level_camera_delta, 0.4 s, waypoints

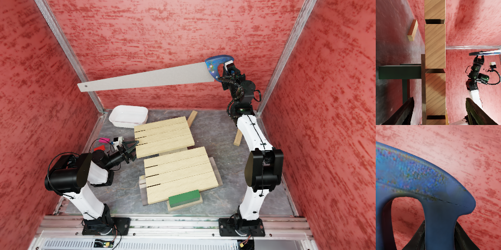R 185 416 687, -22 -33 92, 92 -38 8, 28. L -257 736 466, 79 -1 61, -1 -100 -1, 63. Camera 885, 0 77 64, 100 0 0

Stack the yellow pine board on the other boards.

R500500500500500500472 L493500587500532500501
